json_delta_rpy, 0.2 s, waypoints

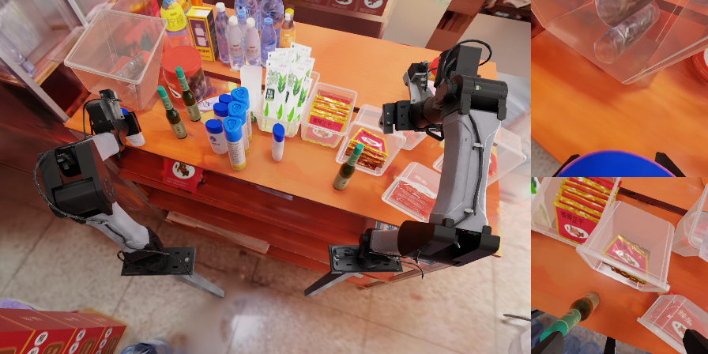R 274 -350 306, 49 1 -87, 3 -100 0, 92. L 447 457 108, 79 20 -58, 26 -97 2, 57. Camera -158 -9 859, 45 -1 -89, -1 -100 0

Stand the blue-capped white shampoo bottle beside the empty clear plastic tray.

{"right": {"position": {"x": -0.1, "y": 0.1, "z": 0.0}}, "left": {"position": {"x": 10.7, "y": 8.6, "z": 11.2}, "rotation": {"roll": 2.3, "pitch": -5.5, "yaw": 0.4}, "grip": 0.56}}
